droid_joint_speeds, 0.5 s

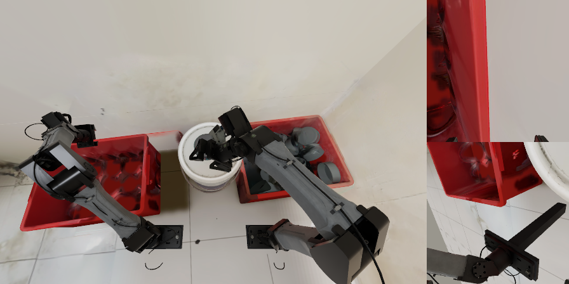R joints 31 87 73 -52 -40 44, 236 41 202, -7 72 -70, -9 -70 -71, 92. L joints 43 137 107 -31 12 -59, 437 598 20, 48 18 -86, 86 12 50, 55. Camera 52 5 728, 44 0 -90, 0 -100 0

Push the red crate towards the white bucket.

[-0.16, -0.22, -0.05, -0.23, 0.31, -0.42, 0.00, 0.01, -0.31, -0.45, -0.08, 0.14, 0.06, 0.40]
